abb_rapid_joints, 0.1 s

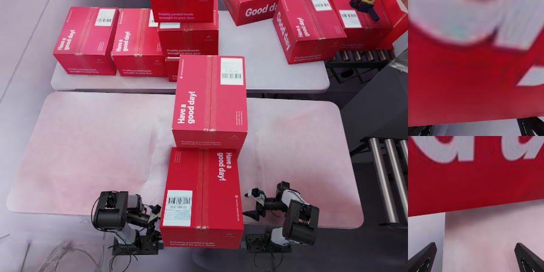R joints -18 92 29 -50 -58 -96, 173 -213 57, 7 87 -48, 92 -25 -30, 94. L joints 0 103 21 -65 72 115, 68 149 86, -27 -95 -18, -84 14 52, 94. Camera -17 0 1248, 42 -1 -91, -1 -100 1
T_ROB_R: MoveAbsJ [-18.2,92.2,29.5,-49.7,-58.4,-95.6], vmax, fine, tool0;
T_ROB_R: g_MoveTo 94.1;
T_ROB_L: MoveAbsJ [-0.3,102.6,21.4,-64.7,71.6,115.5], vmax, fine, tool0;
T_ROB_L: g_MoveTo 94.2;

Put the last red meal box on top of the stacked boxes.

T_ROB_R: MoveAbsJ [-19.1,95.1,26.2,-43.2,-67.2,-101.1], vmax, fine, tool0;
T_ROB_R: g_MoveTo 94.3;
T_ROB_L: MoveAbsJ [0.1,103.9,21.8,-74.3,79.6,114.1], vmax, fine, tool0;
T_ROB_L: g_MoveTo 94.6;
